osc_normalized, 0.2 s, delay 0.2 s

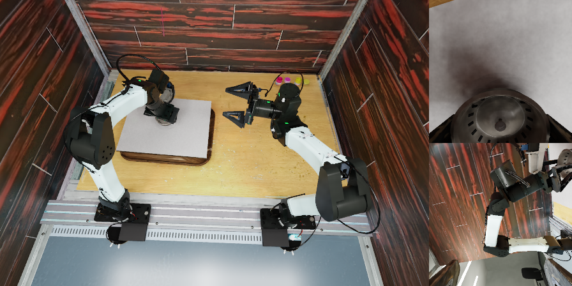R 289 -64 323, 15 99 2, -22 5 -97, 90. L 382 186 110, 28 -9 -96, -31 -95 0, 84. Camera -190 -31 886, 50 1 -86, 3 -100 1

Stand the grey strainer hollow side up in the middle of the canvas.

[0.000, 0.000, 0.000, 0.000, 0.000, 0.000, -0.99, 0.002, 0.000, 0.003, 0.000, 0.000, 0.000, -1.00]
